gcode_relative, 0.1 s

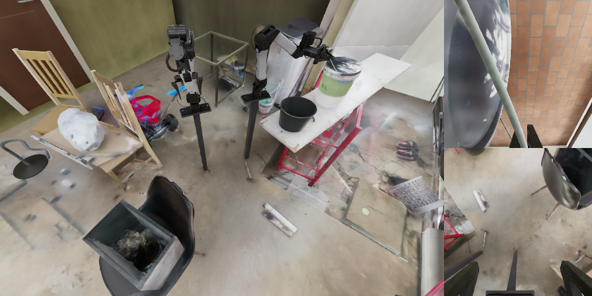R 269 -274 321, 49 0 -87, -1 -100 -1, 92. L 166 610 301, 86 51 0, -2 3 100, 9. Camera 981 -344 810, -59 18 -79, 31 95 -1

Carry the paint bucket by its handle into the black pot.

T2 G91 G1 X1.7 Y0.0 Z0.9 A-0.1 B0.2 C0.3 S8.5
